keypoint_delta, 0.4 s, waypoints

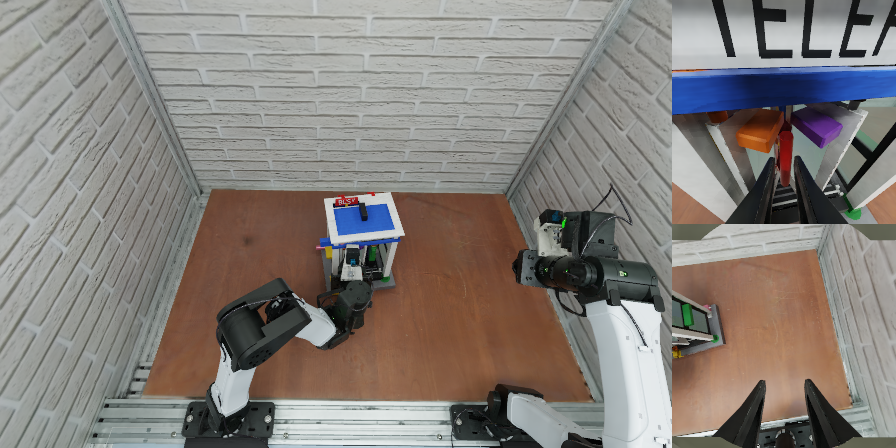R 411 605 364, 9 83 56, 99 0 -16, 40. L 46 755 484, 2 10 99, 100 0 -2, 18. Camera 897, 1 78 62, 100 -1 0

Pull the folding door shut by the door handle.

R500500500496500501505500499 L500501500497500501506500501
